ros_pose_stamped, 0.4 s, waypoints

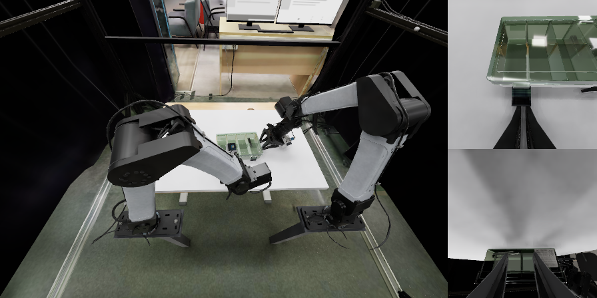R 325 -126 26, -3 54 -84, -100 -7 0, 40. L 208 34 22, 73 9 -68, 10 -99 -3, 9. Camera -109 81 571, 60 -4 -80, -3 -100 2
right_pose: {position: {x: 0.3252, y: -0.1258, z: 0.0260}, orientation: {x: -0.702, y: 0.655, z: 0.204, w: 0.192}}
right_gripper: {position: 0.0400}
left_pose: {position: {x: 0.2077, y: 0.0342, z: 0.0220}, orientation: {x: -0.914, y: -0.040, z: -0.402, w: 0.032}}
left_gripper: {position: 0.0087}

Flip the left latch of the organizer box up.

right_pose: {position: {x: 0.3252, y: -0.1264, z: 0.0251}, orientation: {x: -0.705, y: 0.654, z: 0.200, w: 0.188}}
right_gripper: {position: 0.0298}
left_pose: {position: {x: 0.2205, y: 0.0334, z: 0.0453}, orientation: {x: -0.915, y: -0.041, z: -0.401, w: 0.035}}
left_gripper: {position: 0.0084}
